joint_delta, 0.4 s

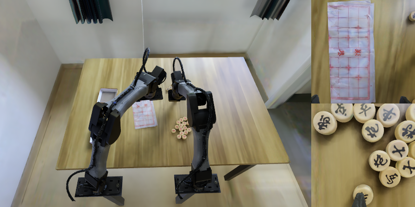R joints 8 126 91 -35 3 8, 490 -171 24, 34 -1 -94, -1 -100 1, 0. L joints -35 119 109 -63 -15 -39, 410 -6 156, 39 4 -92, 10 -99 0, 92. Camera -157 -13 932, 56 -3 -83, -3 -100 2

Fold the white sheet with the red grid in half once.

R478539611421488482501 L500500500500500500501
